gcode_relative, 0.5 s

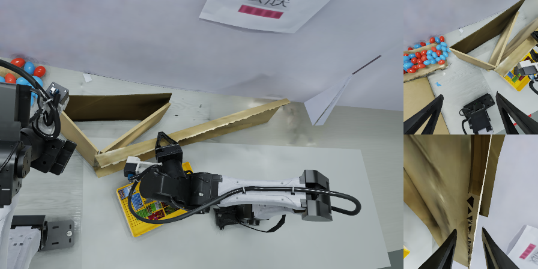R 211 -11 168, 89 6 -45, 43 21 88, 41. L 185 264 287, 38 -22 -90, -49 -87 0, 88. Camera -2 204 917, 27 -39 -88, -12 -92 38

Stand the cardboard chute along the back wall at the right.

T1 G91 G1 X0.1 Y-0.3 Z-0.2 A-0.2 B0.0 C0.1 S35.9
T2 G91 G1 X0.0 Y0.0 Z0.0 A0.0 B0.0 C0.0 S88.6
